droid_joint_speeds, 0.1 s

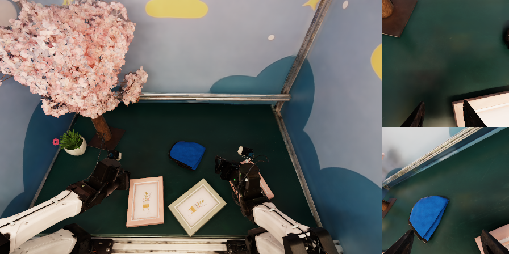R joints 13 60 11 29 -5 32, 309 -218 117, 89 30 -35, 8 -85 -53, 85. L joints -29 61 24 -11 -15 -22, 266 212 72, 69 -7 -72, -4 -100 6, 49. Camera -130 -75 868, 64 0 -77, 1 -100 0

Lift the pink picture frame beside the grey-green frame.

[0.80, -0.29, -0.14, -0.04, 0.69, 0.74, 0.10, -0.70, 0.08, 0.23, -0.70, -0.24, -0.75, 0.48]
